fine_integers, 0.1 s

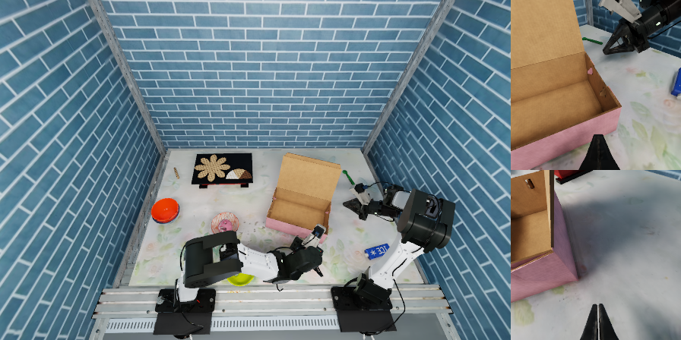R 351 -338 69, 45 73 -52, 82 -57 -9, 3. L 181 -155 115, 71 -59 -38, -64 -76 -2, 0. Camera -135 77 889, 64 -2 -77, -1 -100 1
35112,-33782,6865,-21183,-10323,-11236,277,18092,-15537,11472,21902,-8166,14869,0

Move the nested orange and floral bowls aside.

32907,-33182,7617,-21264,-8887,-10222,1500,17858,-14907,14965,21836,-7641,15004,0
